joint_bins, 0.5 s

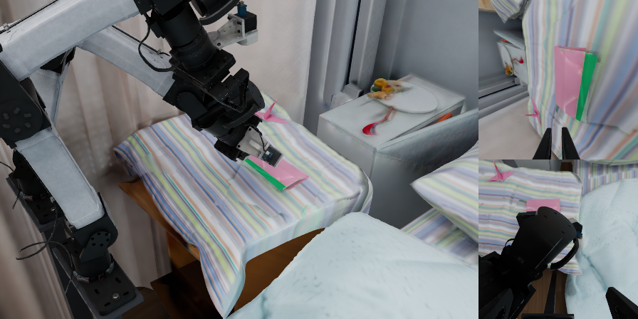R joints -13 76 97 -84 -7 -12, 271 -183 311, 47 1 -88, 1 -100 -1, 95. L joints -42 112 78 -22 -30 55, 410 -123 103, 70 3 -71, -71 -2 -70, 12. Camera -158 -761 716, 50 62 -61, 78 -63 0

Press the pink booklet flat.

done
